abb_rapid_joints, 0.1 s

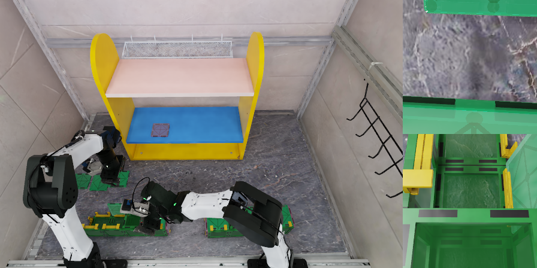R joints 66 113 67 1 -18 -16, 158 176 77, 0 74 -67, 100 0 0, 81. L joints -1 110 76 -60 -1 -92, 332 295 62, -5 -1 -100, 100 0 -5, 70. Camera -123 -52 888, 64 0 -77, -1 -100 -1
T_ROB_R: MoveAbsJ [66.0,113.4,67.0,0.9,-17.9,-16.1], vmax, fine, tool0;
T_ROB_R: g_MoveTo 81.0;
T_ROB_L: MoveAbsJ [-1.5,110.2,76.3,-59.8,-0.8,-91.6], vmax, fine, tool0;
T_ROB_L: g_MoveTo 70.3;

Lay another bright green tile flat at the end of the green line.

T_ROB_R: g_MoveTo 67.7;
T_ROB_L: MoveAbsJ [-0.3,114.9,75.5,-52.0,-0.9,-90.0], vmax, fine, tool0;
T_ROB_L: g_MoveTo 58.8;
